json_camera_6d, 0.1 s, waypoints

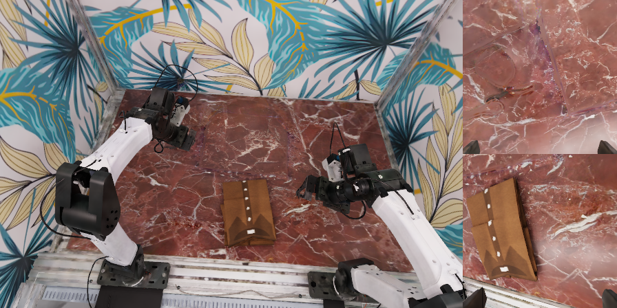R 236 127 788, -39 28 88, 89 34 29, 94. L -171 -56 903, 18 11 98, 92 34 -21, 94. Camera 884, 2 -54 -84
{"right": {"position": [0.236, 0.127, 0.788], "rotation": [0.220, -0.898, 0.381, 0.895, 0.341, 0.288], "gripper": 0.094}, "left": {"position": [-0.171, -0.056, 0.903], "rotation": [0.355, -0.934, 0.040, 0.918, 0.340, -0.206], "gripper": 0.094}}

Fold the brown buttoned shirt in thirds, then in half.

{"done": true}
